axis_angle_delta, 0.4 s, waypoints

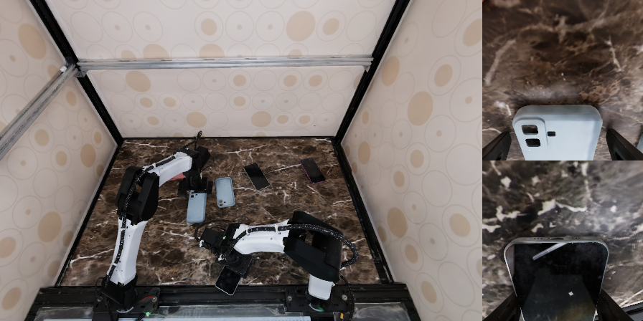R 105 -40 13, 0 -1 -100, -48 -88 1, 71. L 390 125 17, -6 1 -100, 1 -100 -1, 94. Camera -133 -62 885, 64 0 -77, -1 -100 0

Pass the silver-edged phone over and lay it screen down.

right position: 0.3 -0.3 6.7; rotation: 0.91 0.39 0.13 1.1; gripper: 5.9
left position: 0.2 -0.2 6.0; rotation: -0.16 -0.78 -0.60 2.4; gripper: 9.5
